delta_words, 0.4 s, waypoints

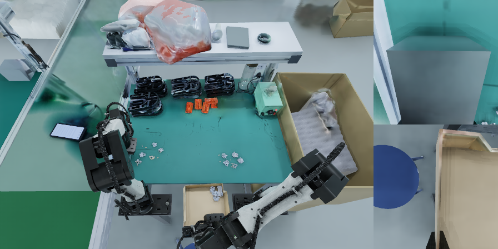R 65 803 30, -26 96 9, -5 -11 99, 2. L -294 814 341, -18 98 -2, 98 18 0, 43. Camera 844, -1 86 51, 100 2 0

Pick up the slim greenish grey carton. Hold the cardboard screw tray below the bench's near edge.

R left 7 down 60 near 4 tipnear 1 cw 2 tipleft 2 close 2 L down 3 near 2 tipaway 0 close 43
